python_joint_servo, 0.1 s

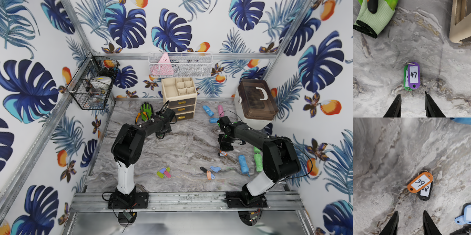R joints 17 94 59 -50 2 105, 280 -225 62, 7 -1 -100, -100 -4 -7, 33. L joints -28 113 77 -35 -19 -43, 410 154 59, 41 15 -90, 33 -94 -1, 33. Camera -131 62 892, 62 -1 -79, -1 -100 0
right.servo_j([0.295, 1.636, 1.023, -0.876, 0.038, 1.824])
right.gripper.move(0.033)
left.servo_j([-0.483, 1.973, 1.349, -0.610, -0.326, -0.758])
left.gripper.move(0.033)

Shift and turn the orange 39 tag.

right.servo_j([0.296, 1.648, 1.043, -0.966, 0.006, 1.892])
right.gripper.move(0.032)
left.servo_j([-0.488, 1.987, 1.373, -0.645, -0.327, -0.770])
left.gripper.move(0.032)
